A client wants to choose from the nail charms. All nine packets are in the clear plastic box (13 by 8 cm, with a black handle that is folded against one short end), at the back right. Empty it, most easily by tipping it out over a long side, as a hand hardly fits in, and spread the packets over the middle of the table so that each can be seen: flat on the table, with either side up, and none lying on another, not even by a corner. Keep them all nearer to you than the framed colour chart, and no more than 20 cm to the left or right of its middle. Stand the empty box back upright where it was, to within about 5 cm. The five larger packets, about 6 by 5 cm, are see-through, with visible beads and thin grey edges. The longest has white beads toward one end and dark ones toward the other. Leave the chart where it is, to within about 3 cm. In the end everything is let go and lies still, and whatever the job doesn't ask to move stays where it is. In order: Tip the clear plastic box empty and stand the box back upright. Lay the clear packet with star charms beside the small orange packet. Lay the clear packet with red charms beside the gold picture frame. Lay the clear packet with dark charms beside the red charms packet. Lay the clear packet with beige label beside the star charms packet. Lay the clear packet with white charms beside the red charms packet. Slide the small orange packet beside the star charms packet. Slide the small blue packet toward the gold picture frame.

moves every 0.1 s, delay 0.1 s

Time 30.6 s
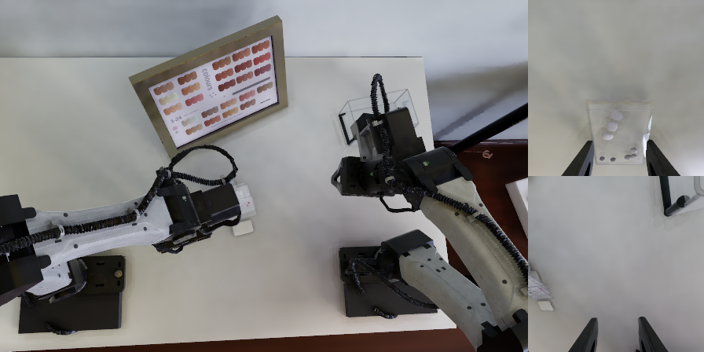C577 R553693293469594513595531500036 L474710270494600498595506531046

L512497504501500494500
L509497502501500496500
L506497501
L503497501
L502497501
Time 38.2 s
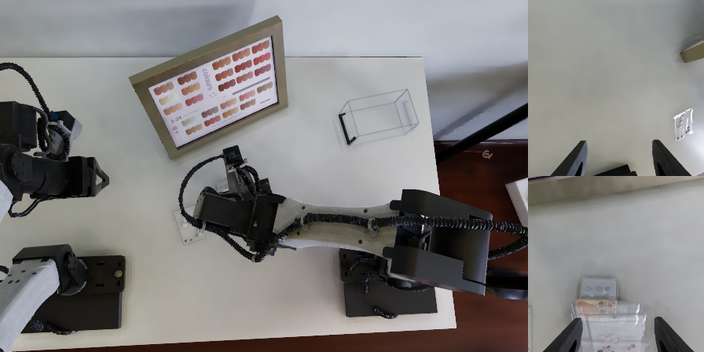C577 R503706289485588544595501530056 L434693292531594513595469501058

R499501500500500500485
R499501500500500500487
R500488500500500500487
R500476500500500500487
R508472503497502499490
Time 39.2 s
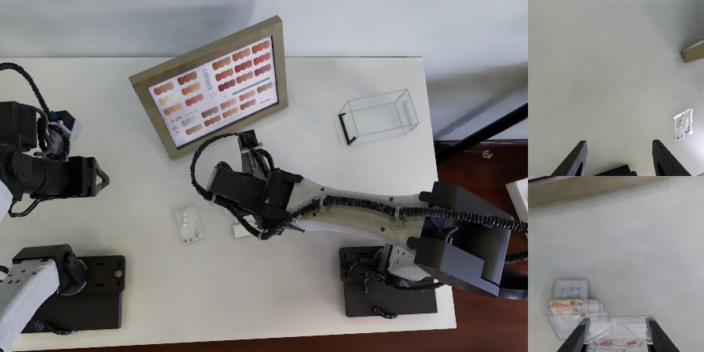C577 R512702293493594534597499523048 L434693292531594513595469501058

R531491508481503500490
R530491507481503501490
R527490507482503501490
R524490507483502502490
R517490504487500501490
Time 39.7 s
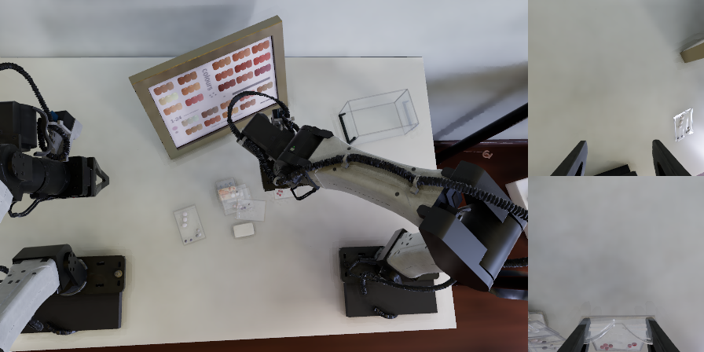C577 R526704299500599512599499513048 L434693292531594513595469501058

R510499500490499501490
R505506497492498500490
R503509498494499501490
R503508500495500501490
R503507501497500501490
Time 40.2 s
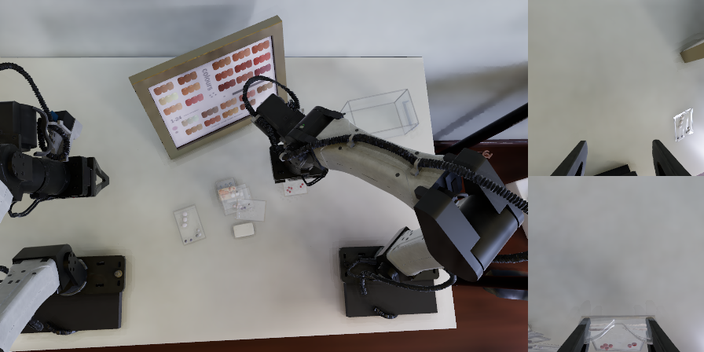C577 R531705300501600502599499513048 L434693292531594513595469501058

R501505500
R500503500
hold
R499504501
R499507501
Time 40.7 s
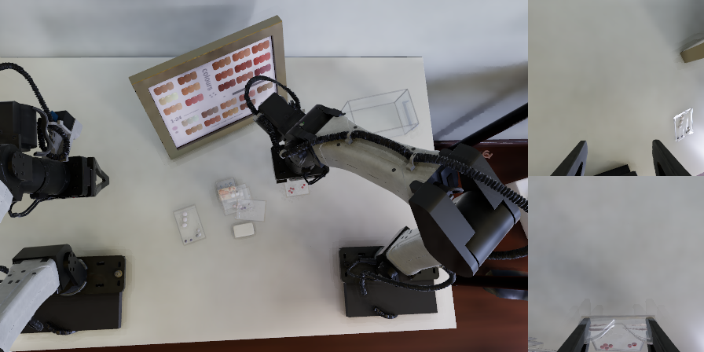C577 R532707300502600500599498513048 L434693292531594513595469501058

R498509501
R498509501
R498505502
R498502502
R498501502
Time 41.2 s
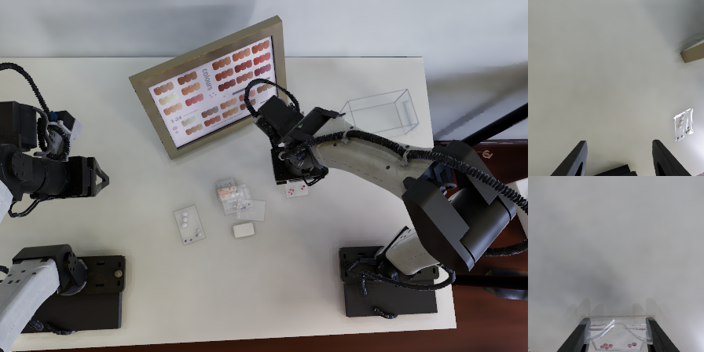C577 R532709300502600499599498514048 L434693292531594513595469501058

R498501502
R498501501
hold
hold
hold
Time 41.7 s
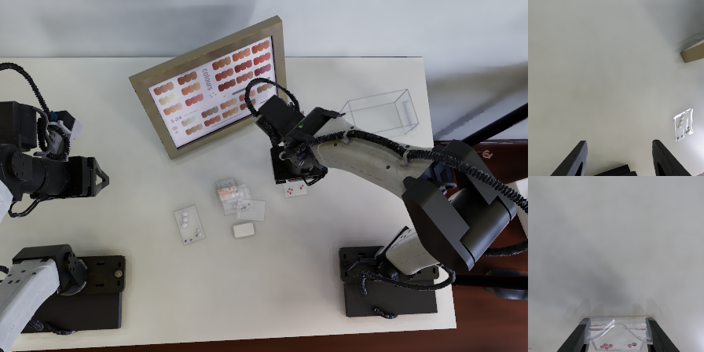C577 R531710300500600499599500513048 L434693292531594513595469501058

hold
hold
hold
R501500500500500500514
R501500500500500500512
R501500500500500500509
